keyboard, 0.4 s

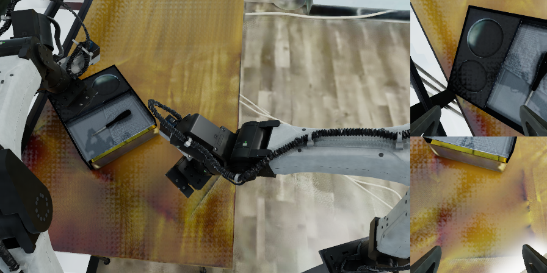R -40 600 289, -45 82 35, 62 0 79, 94. L -323 558 465, -9 88 46, 77 35 -53, 93. Camera 723, 0 86 51, 100 0 0

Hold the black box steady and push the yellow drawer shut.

esc
